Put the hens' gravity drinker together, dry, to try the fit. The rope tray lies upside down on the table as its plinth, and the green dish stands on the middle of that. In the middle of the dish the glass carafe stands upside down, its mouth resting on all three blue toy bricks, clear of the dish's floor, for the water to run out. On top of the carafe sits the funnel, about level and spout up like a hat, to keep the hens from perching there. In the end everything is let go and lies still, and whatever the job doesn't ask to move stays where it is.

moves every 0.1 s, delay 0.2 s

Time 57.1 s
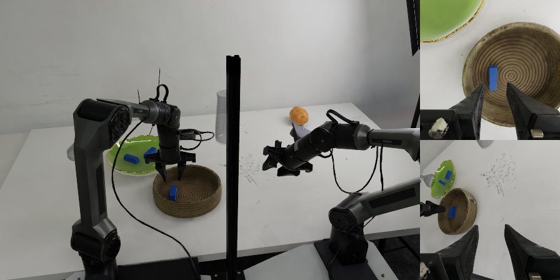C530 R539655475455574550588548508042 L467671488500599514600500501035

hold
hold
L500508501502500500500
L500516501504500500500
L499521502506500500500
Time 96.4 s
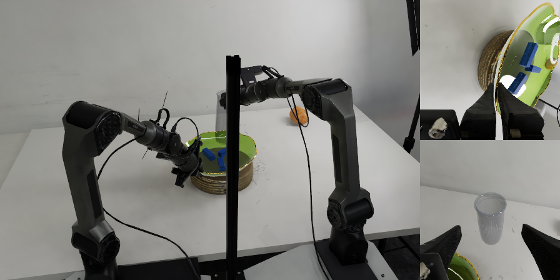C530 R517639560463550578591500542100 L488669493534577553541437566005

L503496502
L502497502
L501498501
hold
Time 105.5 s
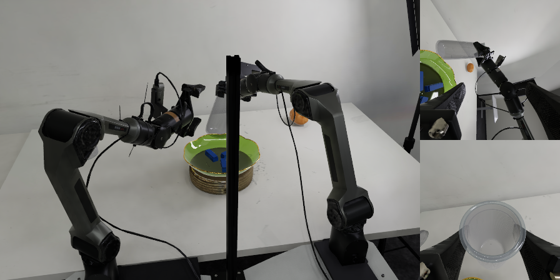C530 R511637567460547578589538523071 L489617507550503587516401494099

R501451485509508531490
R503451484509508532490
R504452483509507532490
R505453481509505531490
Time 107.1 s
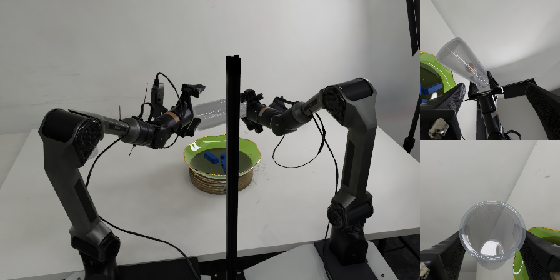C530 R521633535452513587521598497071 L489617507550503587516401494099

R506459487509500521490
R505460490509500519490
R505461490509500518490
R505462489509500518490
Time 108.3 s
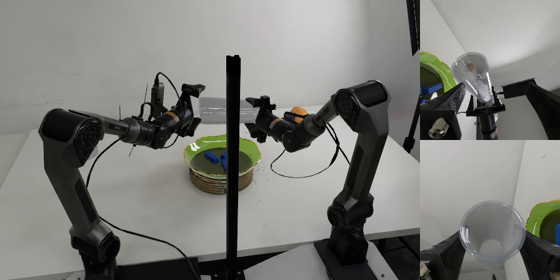C530 R526632524450503587495600494071 L489617507550503587516401494099

R502464499510500511490
R502464499510500511490
R501468499509500509490
R500476499507500507490
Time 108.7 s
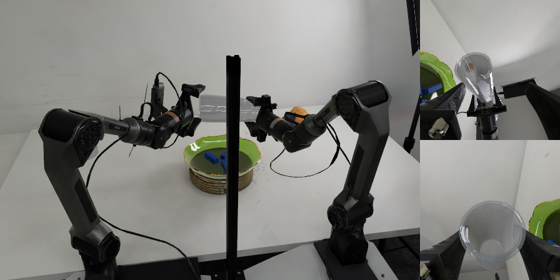C530 R526629524450499587491599496071 L489617507550503587516401494099

R500485500504500504490
R501493501
hold
hold
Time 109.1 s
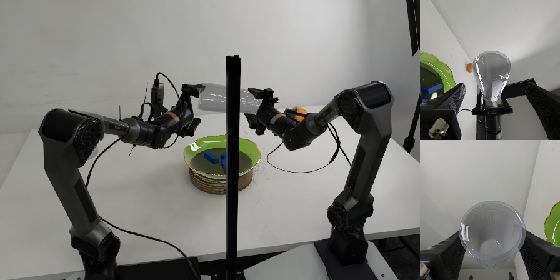C530 R526623524451490586485599502071 L489617507550503587516401494099

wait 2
L503500505
L505500509
L512501521
L516502528500501501500
L517503529
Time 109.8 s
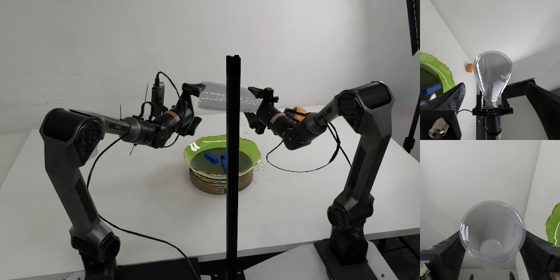C530 R526622524451490586484599502071 L491617509550502587516401493099

L512503520
L511504516
L510505515
L510505515
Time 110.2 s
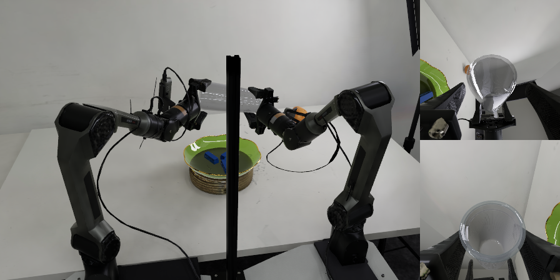C530 R526623524451491586485599502071 L494617516549501587516402492099

L510505513
L509504511
L508504510
L508505510
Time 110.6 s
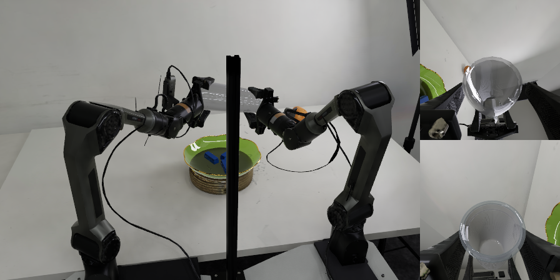C530 R526622524451491587485599502071 L497617521549501587516402493100

L508505510
L507505509
L506505506498501501491
L504505504498501501491
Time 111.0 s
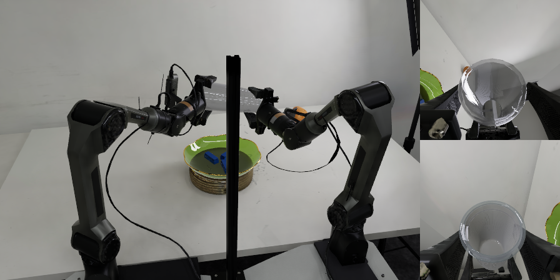C530 R526622524451491587485599502071 L498617523549501587516402492100

L504504502498501500495
L504502502
L504502502
L504502502
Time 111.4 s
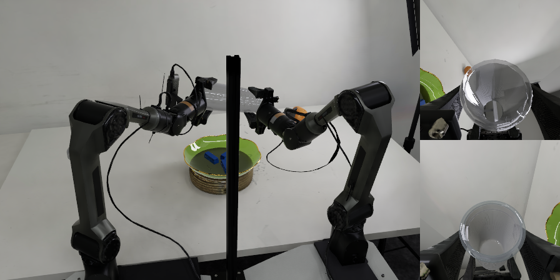C530 R526622524451490587484599502071 L498618524549503587516401494091

L503502501500500501493
L502502500500500501493
hold
hold
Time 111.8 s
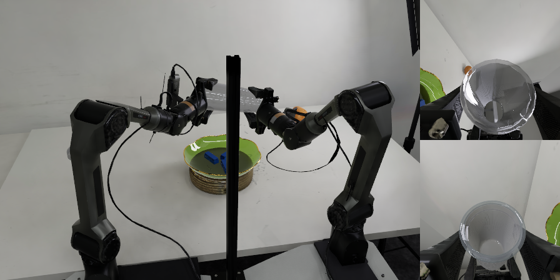C530 R526622524451490587484599502071 L499618524550503587516401494086

hold
hold
L500499500500500500483
L500499500500500500483
L500499500500500500484
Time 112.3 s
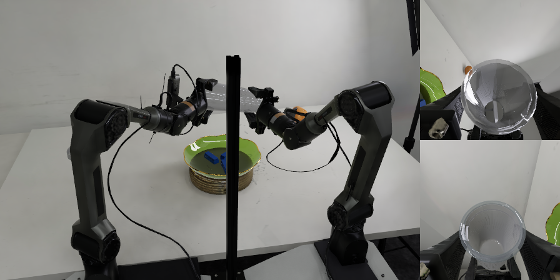C530 R526622524451490587484599502071 L499618524550503587516401494085

hold
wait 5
R500501500500500500530
R500501500500500500530
R499502500500500499520
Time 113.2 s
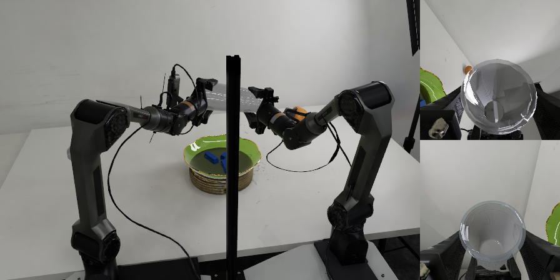C530 R526622524451490587484599502080 L499619524550504587517402495085

R499505500 L501495499
R499505500 L501494499
R499505500 L501494499
R499504500 L501494499
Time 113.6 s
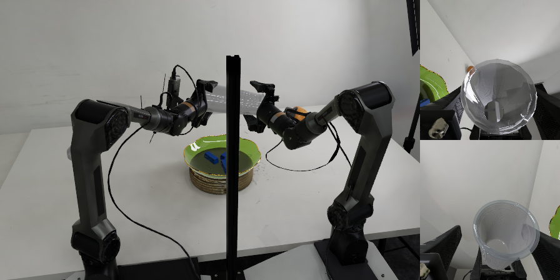C530 R526621524451488587482598503100 L499620525549506587518402496085

R504506492 L501495499
R509507484 L501495499
R516506472497500498500 L500495500
R520506464496500498500 L497495501
R518508466495499497500 L495496502
R517506466492499496500 L495498504502499504490
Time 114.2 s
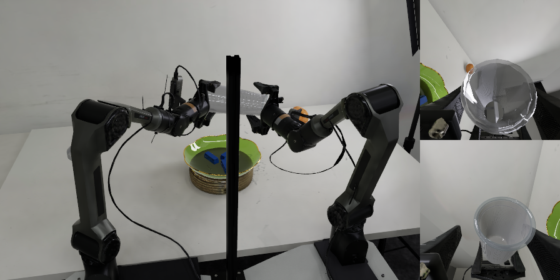C530 R531620516451488587483598504100 L501619523551504586516401495085

R517504465488499495500 L497499504502499508490
R513511473487499494500 L501498501502500507490
R513515474482499492500 L505493500503501509490
R513512471479499490500 L507487501505502512490
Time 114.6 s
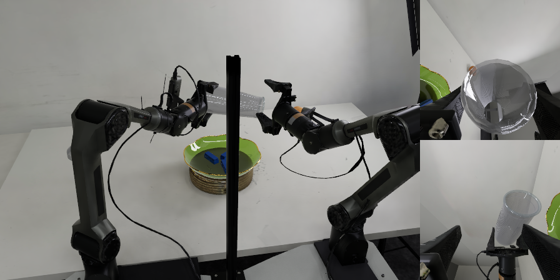C530 R537613504450491586483599501100 L498623525549510587526404496085

R511512475481499491500 L507485501506502511490
R512513473482499491500 L507485501506502511490
R515515469482499492500 L508485500506502511490
R516515465482498491500 L508485499505503512490
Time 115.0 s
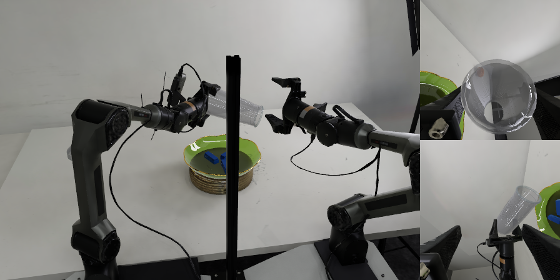C530 R541609495449505586489599488100 L499623526548515586541409493085

R510518476486498493500 L510486498506504515490
R505519488490499495500 L510486498506504517490
R500521497492499496500 L511485497507505519490
R500520499493499496500 L511484496507506520490
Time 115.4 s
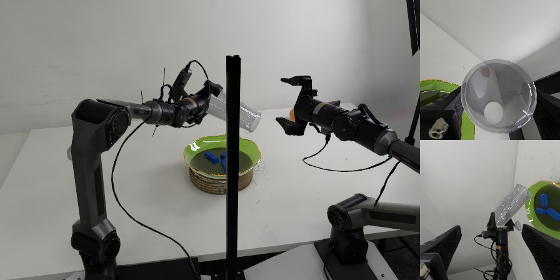C530 R545607487448512585492598481100 L499623526548521585556418489085

R500519499493499496500 L510484495507506520490
R500519500493499496500 L510484495507507520490
R500516500494500497500 L510484494507507520490
R500511501496500498500 L509483493507508519490
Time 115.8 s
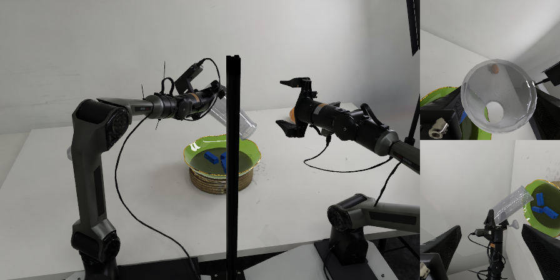C530 R544610487448516584494597478100 L501622526547530583576438480085

R500509501 L509483492507508520490
R500506501 L508483491507509520490
R500504501 L508482491507510520490
R500502501 L507482490507510520490
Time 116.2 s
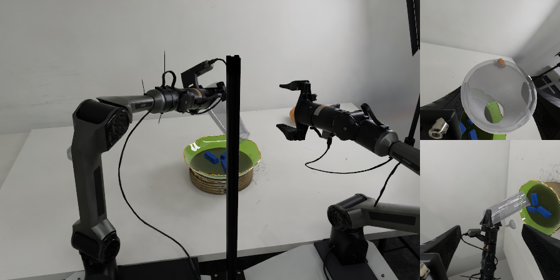C530 R544611486448518583495597476100 L502622525546538581586456472085

L507481489507511519490
L507482488507511519490
L506484487507511519490
L506485487506511517490
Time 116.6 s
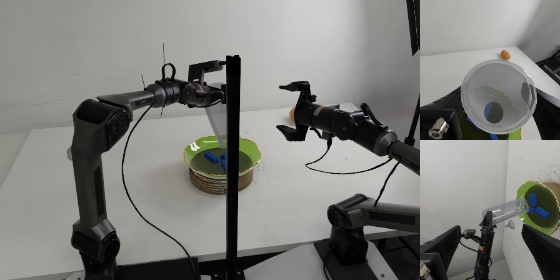C530 R544612487448519583495597475100 L502621523544545577590480460085

L505492489505508511490
L505496492505506506490
L505498493504504502490
L505498494504503501490
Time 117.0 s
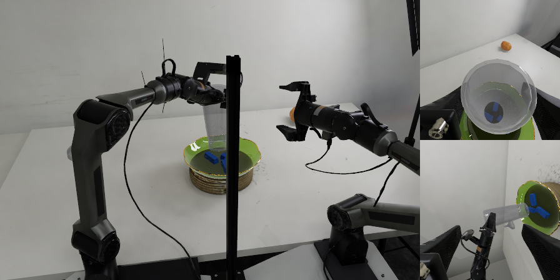C530 R544612487448519583495597475100 L503623521543551574587496452085

L506495495504502499490
L506493496504502498490
L506493496504502499490
L506494496504502499490
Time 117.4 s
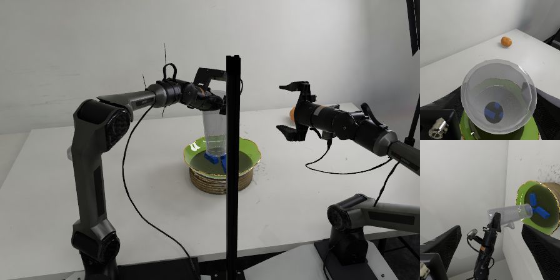C530 R544612487448519583495597475100 L503626520543552574587497451085

L505493496503502499490
L506491497503502499490
L506489497503502499490
L505488497503501498490
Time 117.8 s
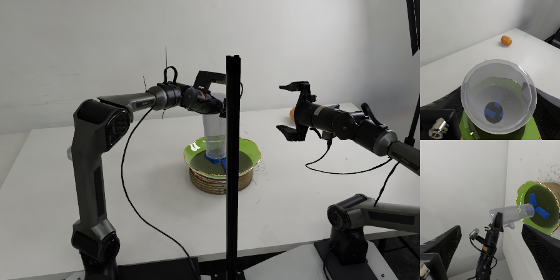C530 R544612487448519583496597475100 L503628520543552574587498450085

L505488497503501498490
L506488497503501498490
L505489497503501498490
L503490498
L501491499
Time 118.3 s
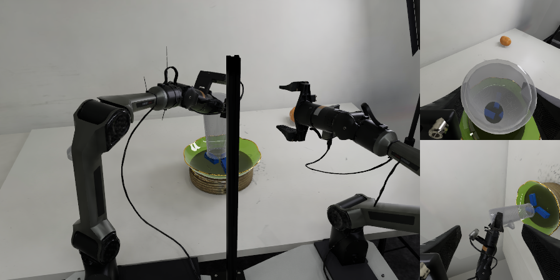C530 R544612487448519583495597475100 L504628520544551574586498449085

L500494500
L500498500
hold
hold
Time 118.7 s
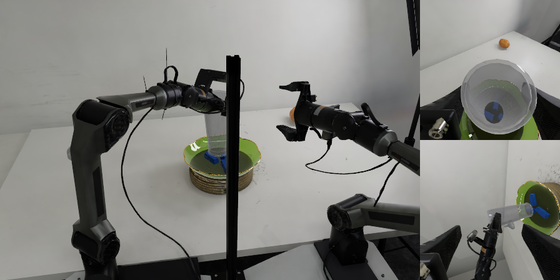C530 R544612487448519583495597475100 L504626519545550574586498449085

L501500500
L502502499
L504505497500501500490
L505508497500502500490
L505510496
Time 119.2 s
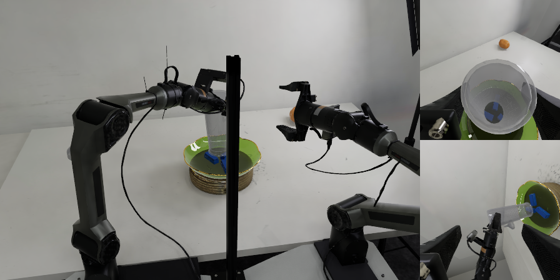C530 R544612487448519583495597475100 L505625519546548575586498449085

L503510497
L502511498
L501512499
L501514499
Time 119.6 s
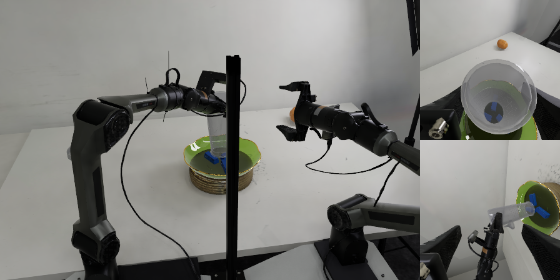C530 R544612487448519583495597475100 L506627518547548574585499447085

L501514500
L501512500
L500510500
L500510500
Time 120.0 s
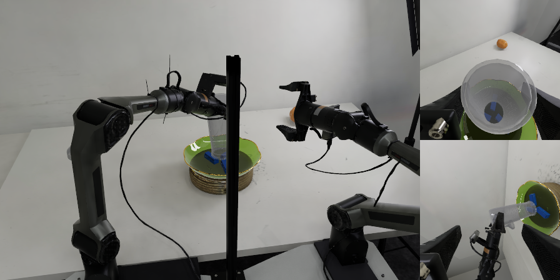C530 R544612487448519583496597475100 L506628518547547575585498448085

L500510500
L500510500
L500508501
L500507501
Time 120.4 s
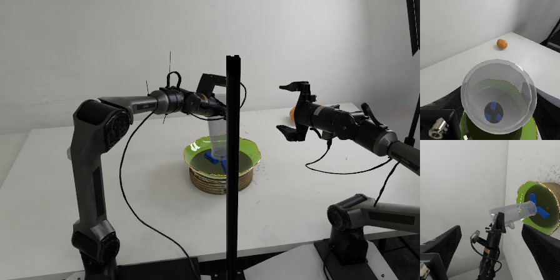C530 R544612487448519583496597475100 L506629518547548574585498448085

L500504500
hold
hold
hold
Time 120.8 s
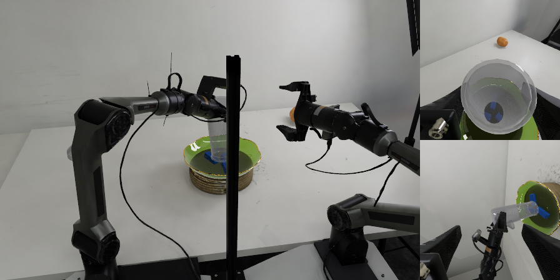C530 R544612487448519583496597475100 L506630518546549574585498448085

L500500500501500500509
hold
hold
hold
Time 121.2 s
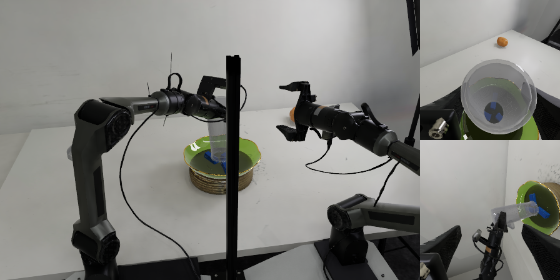C530 R544612487448519583496597475100 L506630518546549574585499448085

hold
L500499500500500499515
L500500500500500499515
L499505499498500501508
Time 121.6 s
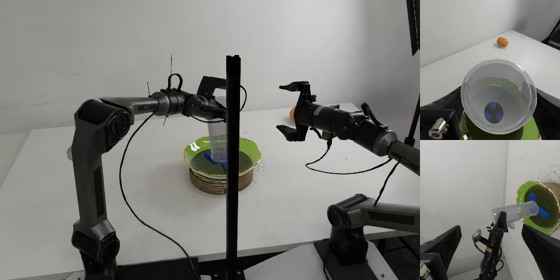C530 R544612487448519583496597475100 L507627519548544576585498447095

L497518498495500504500
L496520497494500504500
L497518498495500503500
L494512493495500503500
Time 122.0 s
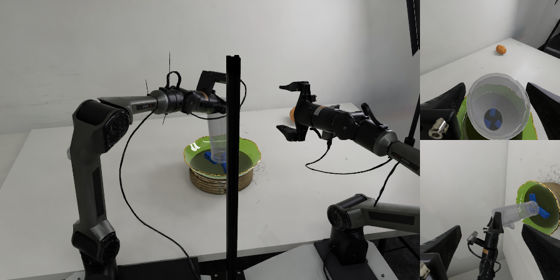C530 R544612487448519583496597475100 L507625519549543576585499447099

L490505488497500502500
L484494479
L480482472
L485483479
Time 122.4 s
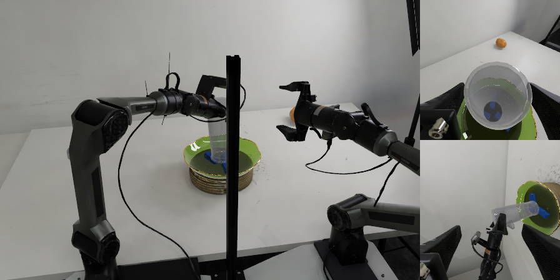C530 R544612487448519583496597475100 L505629515548548574584498447099

L484482478
L481482474
L485487479
L489479486
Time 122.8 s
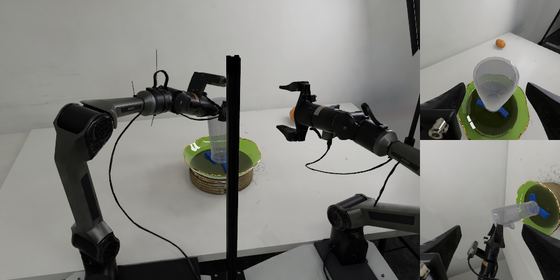C530 R544612487448519583496597475100 L499622507548547574585498447099

L491473491500499500500
L480477502500495500500
L470483513501491500500
L470491516501491500500
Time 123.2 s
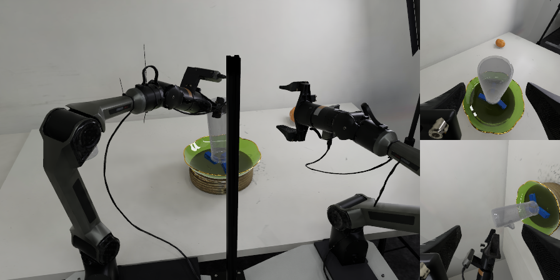C530 R544612487448519583496597475100 L496616503547548574585498447099

L467497517501491500500
L464500517502490500500
L459502519502489500500
L470501514502492500500
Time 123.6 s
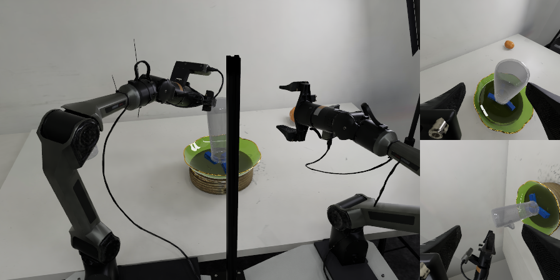C530 R544612487448519583496597475100 L484616509537549579591498458099

L470500512503492499460
L465500512503491499460
L459502513503490500466
L469500510503492500485
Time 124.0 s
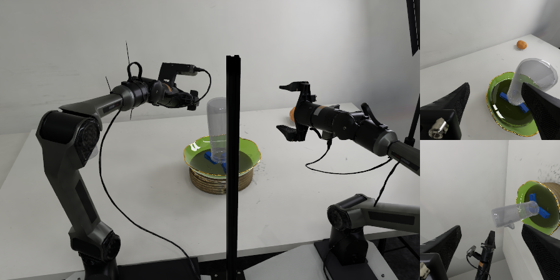C530 R544612487448519583496597475100 L474618513530549582594498466066

L470500509503492500495
L466501511504492500500
L459503513504490500500
L469501509504493500500
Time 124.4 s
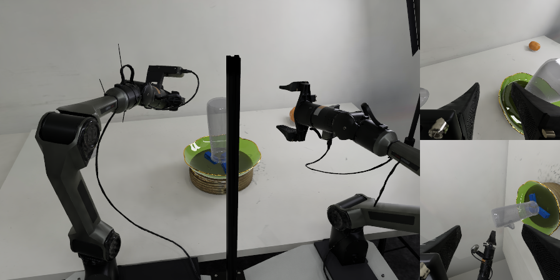C530 R544612487448519583496597475100 L463620516522548585597499476051

L471502510503493499500
L468504513503492500500
L462507516502490500500
L472507513501493500500
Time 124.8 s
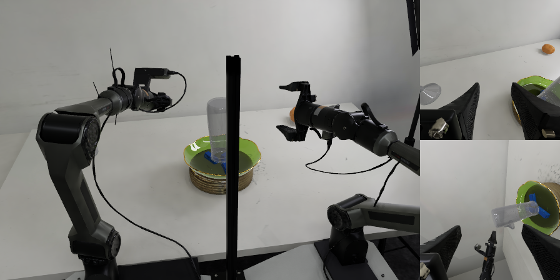C530 R544612487448519583496597475100 L452621519514546588599500485051

L472511514501493500500
L468512517501492500500
L462514520502490500500
L473510515501493500500
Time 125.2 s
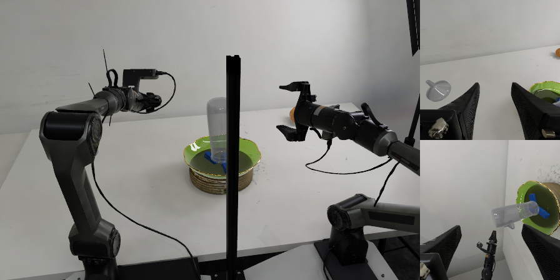C530 R544612487448519583496597475100 L442624523506546589600500494051

L474509516502493500500
L470510519502493500500
L464511524503492500500
L473507518502494501500
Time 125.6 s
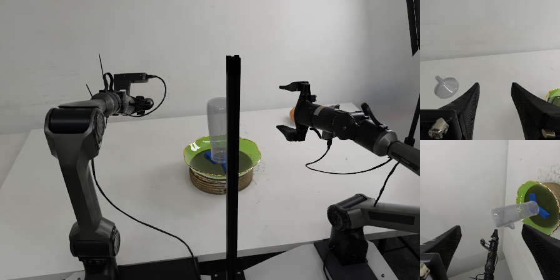C530 R544612487448519583496597475100 L433629528498546589600500502051

L473507517503494500500
L470509517503493500500
L464512520503492501500
L472509515502494501500
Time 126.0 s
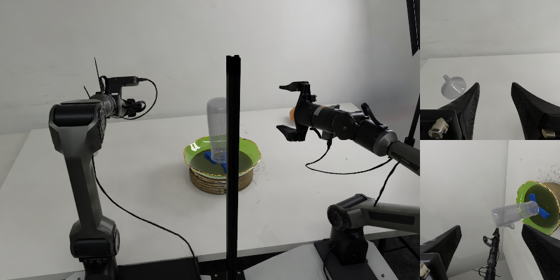C530 R544612487448519583496597475100 L423634533492546589600499510051

L471509513502494501500
L467511513503493501500
L462514515503492501500
L471510511503494501500
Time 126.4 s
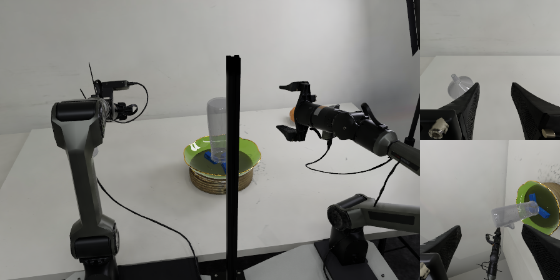C530 R544612487448519583496597475100 L413639537485546588599500517051

L470510510503494501500
L466511509503493501500
L460514510503492501500
L469510507502494500500
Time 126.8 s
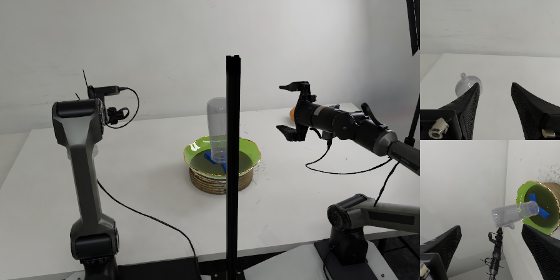C530 R544612487448519583496597475100 L402645540478545587597500525051

L469511506502494501500
L467512505503494501500
L464514505503494501500
L470511504502495501500
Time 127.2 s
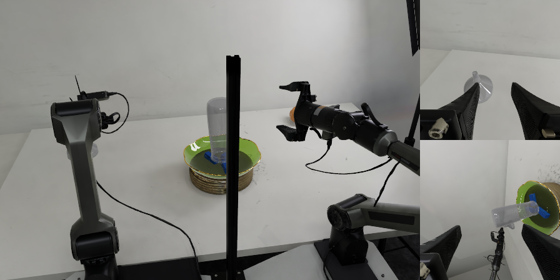C530 R544612487448519583496597475100 L393650541473545585595500531051

L479512504502497501500
L486512504502498501500
L490512503503498501500
L491511502
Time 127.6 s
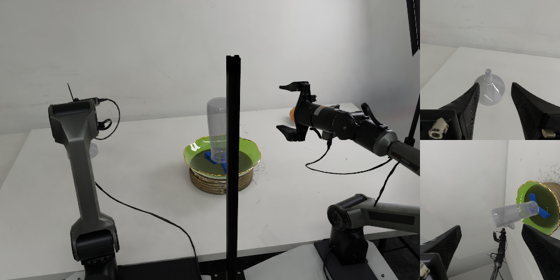C530 R544612487448519583496597475100 L386656541469545584594500535051

L492510501
L492510500
L493510500
L494509500
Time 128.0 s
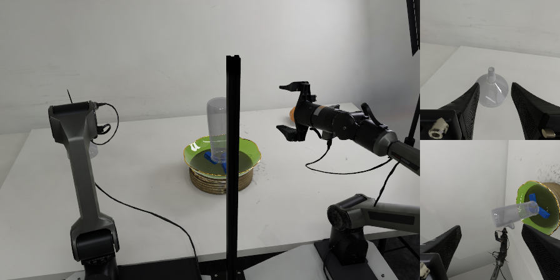C530 R544612487448519583496597475100 L383659542467543584593500536051

L495509500501499500500
L495508500
L496506500
L497503500
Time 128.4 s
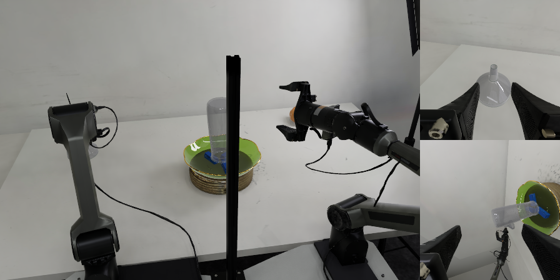C530 R544612487448519583496597475100 L383662542467543584593500536051

L497501499
L497501499
L497501499
L497501500
L498501500
